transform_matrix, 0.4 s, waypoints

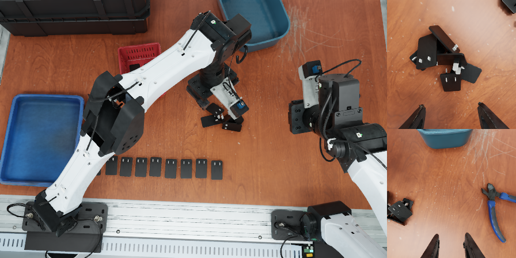R 272 -243 130, 55 12 -82, 21 -98 0, 31. L 307 -48 61, -19 -12 -97, -64 77 3, 61. Camera 8 4 855, 26 -1 -96, 4 -100 2
right matrix: 0.806 0.211 0.552 0.272 0.171 -0.978 0.123 -0.243 0.566 -0.004 -0.824 0.130; gripper: 0.031
left matrix: -0.745 -0.639 -0.193 0.307 -0.628 0.769 -0.120 -0.048 0.225 0.031 -0.974 0.061; gripper: 0.061

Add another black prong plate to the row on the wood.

right matrix: 0.800 0.202 0.565 0.274 0.165 -0.979 0.117 -0.244 0.577 -0.001 -0.817 0.132; gripper: 0.030
left matrix: -0.700 -0.672 -0.241 0.308 -0.661 0.737 -0.138 -0.048 0.271 0.063 -0.961 0.066; gripper: 0.062
